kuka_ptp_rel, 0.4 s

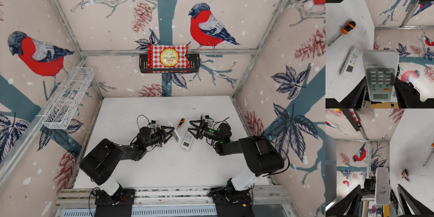R joints 9 96 26 70 -55 90, 331 -113 174, 43 90 1, 1 0 -100, 75. L joints -35 95 31 56 29 -87, 303 -3 160, 44 -89 -12, 7 -10 99, 55. Camera -117 55 875, 64 -1 -77, -1 -100 0

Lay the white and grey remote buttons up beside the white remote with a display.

R: PTP_REL {A1 -1.96, A2 0.35, A3 0.73, A4 -0.74, A5 -1.88, A6 -0.26}
R: GRIP(75.8)
L: PTP_REL {A1 -7.54, A2 -4.93, A3 8.31, A4 -29.92, A5 -9.13, A6 3.85}
L: GRIP(39.9)
